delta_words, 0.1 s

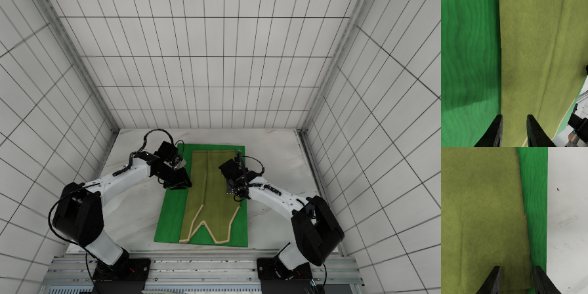R 78 779 422, 6 85 52, 100 -7 0, 35. L -147 759 402, 50 86 4, 86 -50 3, 27. Camera 886, 0 78 63, 100 0 0

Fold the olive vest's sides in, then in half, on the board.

R left 5 up 17 away 5 tipaway 3 tipleft 4 open 1 L right 2 up 6 away 2 tipaway 1 cw 1 tipright 2 close 1
